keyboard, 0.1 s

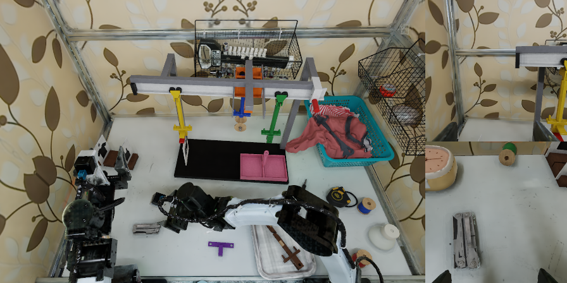R -177 794 340, -81 55 22, 21 -10 97, 75. L -276 502 372, -8 -20 98, 100 2 8, 68. Camera 881, -2 78 62, 100 2 0

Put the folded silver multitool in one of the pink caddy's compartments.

R> a7 f5 s4 k1 q2 l1 L> x1
